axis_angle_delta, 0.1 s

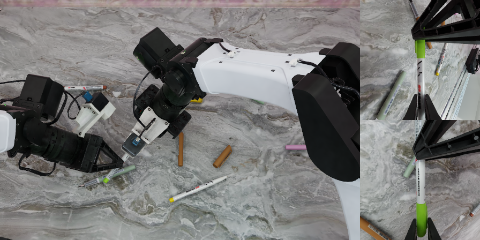R 286 80 66, -2 45 -89, 51 78 37, 13. L 214 137 67, 5 -74 -67, -42 -62 66, 9. Camera -111 0 724, 54 2 -84, 2 -100 -1

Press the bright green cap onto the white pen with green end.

right position: 0.3 -0.5 0.4; rotation: -0.78 -0.58 -0.24 1.8; gripper: 0.0
left position: 0.0 -0.1 0.3; rotation: -0.59 -0.59 -0.55 0.8; gripper: 0.0
